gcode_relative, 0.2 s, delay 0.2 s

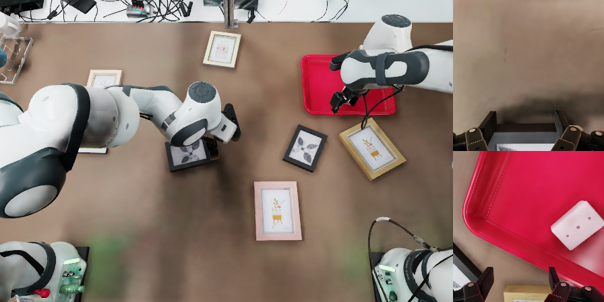R 534 -399 70, -12 4 -99, 46 -88 -9, 72. L 405 66 12, -1 1 -100, -96 -27 0, 75. Camera 10 -22 973, 36 3 -93, 2 -100 -3

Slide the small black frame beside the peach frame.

T1 G91 G1 X-19.3 Y9.1 Z2.6 A-0.6 B-2.3 C11.2 S72.3
T2 G91 G1 X-9.7 Y33.8 Z0.8 A0.1 B0.2 C2.5 S74.3
